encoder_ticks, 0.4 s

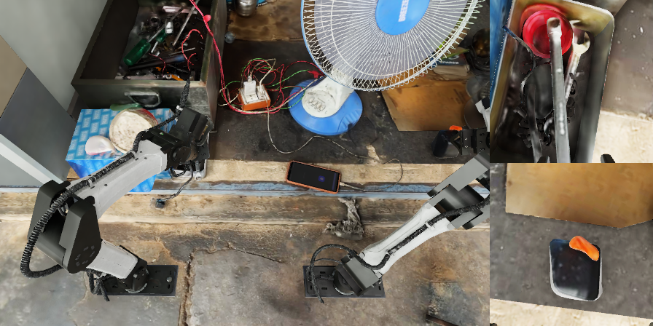R joints -55 129 121 -60 -30 -57, 367 -659 145, 61 1 -80, 12 -99 8, 93. L joints -29 88 63 -37 -15 -37, 345 136 119, 53 1 -85, 18 -98 10, 31. Camera -109 -33 855, 49 2 -87, 1 -100 -2
1422,3513,3427,1369,1704,1396,93,1717,3051,2766,1631,1875,1622,31

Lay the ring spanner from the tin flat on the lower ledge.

1422,3513,3427,1369,1704,1396,94,1730,3103,2779,1638,1874,1623,30
